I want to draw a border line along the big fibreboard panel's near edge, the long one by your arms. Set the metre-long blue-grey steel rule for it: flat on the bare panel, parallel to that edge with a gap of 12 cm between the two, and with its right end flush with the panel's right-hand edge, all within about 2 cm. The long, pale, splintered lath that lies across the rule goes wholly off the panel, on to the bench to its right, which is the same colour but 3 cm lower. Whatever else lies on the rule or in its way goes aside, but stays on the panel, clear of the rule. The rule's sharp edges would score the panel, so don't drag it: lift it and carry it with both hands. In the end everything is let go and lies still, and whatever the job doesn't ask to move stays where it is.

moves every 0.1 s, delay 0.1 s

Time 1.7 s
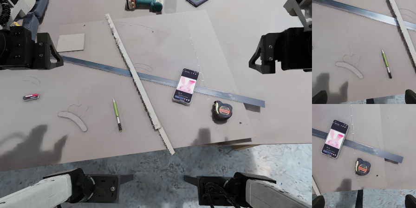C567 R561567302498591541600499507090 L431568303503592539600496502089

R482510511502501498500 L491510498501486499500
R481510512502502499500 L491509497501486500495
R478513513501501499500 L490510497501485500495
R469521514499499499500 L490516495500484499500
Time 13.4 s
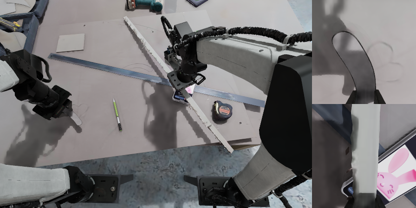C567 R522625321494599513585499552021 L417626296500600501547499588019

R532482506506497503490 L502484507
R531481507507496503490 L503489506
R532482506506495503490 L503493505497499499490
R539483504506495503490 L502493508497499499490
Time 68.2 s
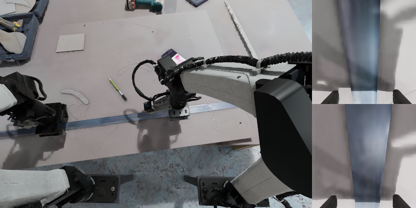C567 R517635302501600501485499599064 L412636286497600501488499599063

R499490501 L503489499
R499478501 L503478499
R499459501500499501511 L503459498499500498511
R500444500499499500511 L505445496500500498511
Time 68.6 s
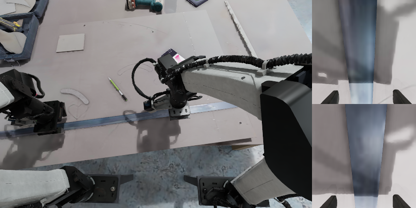C567 R517632302500600503485497599066 L411632288497600501486498599065

R502435496498499499526 L506433492499500498525
R506433489496499498520 L509430488497501497520
R509456485494499497511 L512454484495501495510
R510480484493499496500 L513479482493501494500
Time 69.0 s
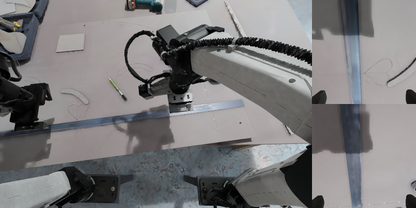C567 R515611306496600508485491599094 L409611291494600507486492599093

R509499484492499496500 L514498481492501494500
R506504489493499496500 L511501486494501495500
R503504493495499497500 L508501492497501497500
R502504495496499498500 L506501494498501497500
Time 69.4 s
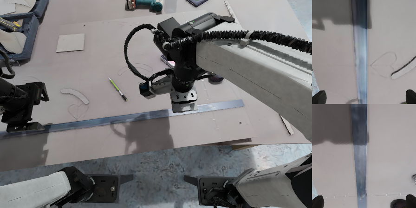C567 R517607303498600505485495599094 L411608288497600502486497599093

R501503497497499499500 L505501496
R500503499 L504501497
R499503500 L503501498
R498503501 L502501499
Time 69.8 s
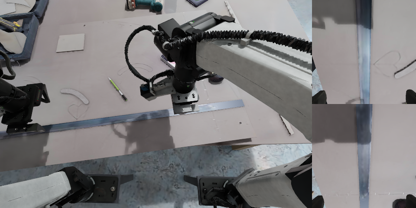C567 R517607302499600503484497599094 L412608286498600500486499599093

R499504500
R499503500
hold
hold
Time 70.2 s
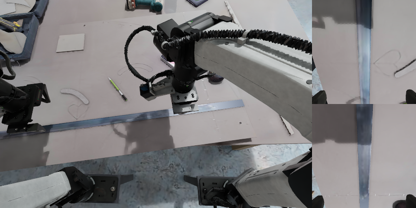C567 R517608302499600502484498599094 L412608287499600501486499599093

hold
hold
hold
hold
hold
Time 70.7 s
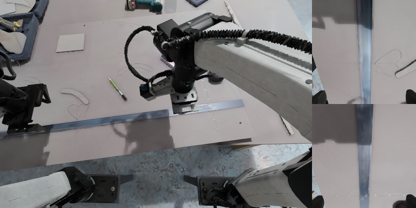C567 R517608302499600502484498599094 L413608286499600500487500599093

hold
hold
hold
hold
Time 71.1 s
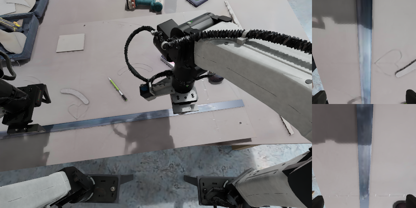C567 R517608302499600502484498599094 L413608286499600500487500599093

hold
hold
hold
hold
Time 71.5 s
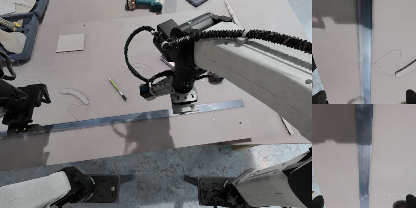C567 R517608302499600502484498599094 L413608286499600500487500599093

done
